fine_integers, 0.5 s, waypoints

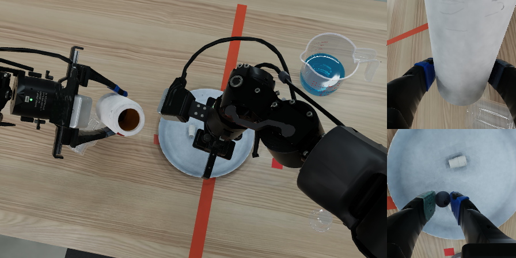R 297 5 40, 7 23 -97, 99 -15 3, 15. L 301 155 92, 21 -82 -53, -88 8 -47, 50. Camera 57 -6 656, 38 6 -92, 15 -99 0
29683,528,4010,-22698,-19592,-3033,1451,30065,15456,9190,14290,-20290,12852,5035

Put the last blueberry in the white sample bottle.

25998,5850,13157,-24733,-14337,-6651,877,30082,15465,9204,14307,-20262,12860,2474
